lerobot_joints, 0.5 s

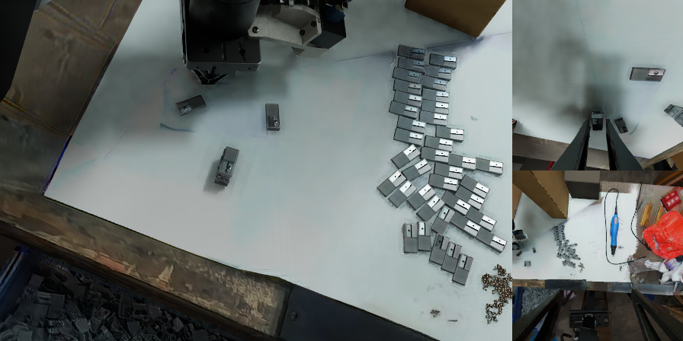R joints -12 77 98 -84 -5 -11, 274 -354 312, 46 -1 -89, -1 -100 1, 93. L joints -33 140 119 -71 -1 36, 392 59 21, -2 3 -100, -93 -36 1, 24. Camera 1 -1 699, 41 -2 -91, 29 -95 15
{"right_j1.pos": -12.1, "right_j2.pos": 77.1, "right_j3.pos": 98.2, "right_j4.pos": -84.1, "right_j5.pos": -5.1, "right_j6.pos": -10.6, "right_grip.pos": 100, "left_j1.pos": -33.1, "left_j2.pos": 140.2, "left_j3.pos": 119.3, "left_j4.pos": -70.9, "left_j5.pos": -0.7, "left_j6.pos": 35.9, "left_grip.pos": 25}

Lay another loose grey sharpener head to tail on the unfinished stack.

{"right_j1.pos": -12.1, "right_j2.pos": 77.1, "right_j3.pos": 98.2, "right_j4.pos": -84.1, "right_j5.pos": -5.1, "right_j6.pos": -10.6, "right_grip.pos": 100, "left_j1.pos": -33.1, "left_j2.pos": 139.5, "left_j3.pos": 123.7, "left_j4.pos": -75.7, "left_j5.pos": -0.5, "left_j6.pos": 33.5, "left_grip.pos": 26}
